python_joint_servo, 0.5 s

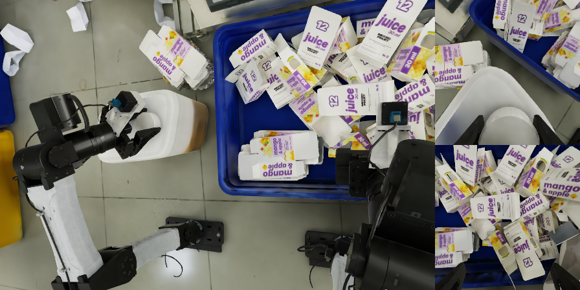R joints -14 76 97 -83 -5 -12, 275 -272 303, 47 -3 -88, -1 -100 3, 95. L joints 10 94 107 -87 28 56, 335 196 277, 32 -42 -85, -77 -63 3, 55. Camera 301 -201 854, -3 37 -93, -1 -93 -37
right.servo_j([-0.239, 1.330, 1.696, -1.447, -0.084, -0.215])
right.gripper.move(0.095)
left.servo_j([0.170, 1.639, 1.861, -1.513, 0.485, 0.969])
left.gripper.move(0.055)

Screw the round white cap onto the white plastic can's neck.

left.servo_j([0.186, 1.691, 1.923, -1.584, 0.500, 1.105])
left.gripper.move(0.044)
